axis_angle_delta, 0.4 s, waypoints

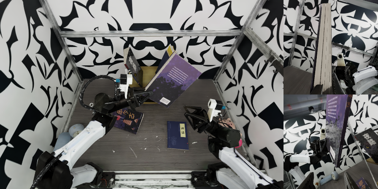R 206 -133 360, 35 84 41, 91 -20 -37, 49. L 255 31 431, 17 -94 29, -96 -9 27, 9. Camera -120 67 891, 62 -1 -78, -1 -100 0

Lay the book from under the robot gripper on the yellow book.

right position: -1.8 -0.2 2.0; rotation: 0.90 -0.40 0.18 7.0; gripper: 5.4
left position: -3.5 0.3 -1.5; rotation: -0.04 0.22 -0.98 9.0; gripper: 0.0
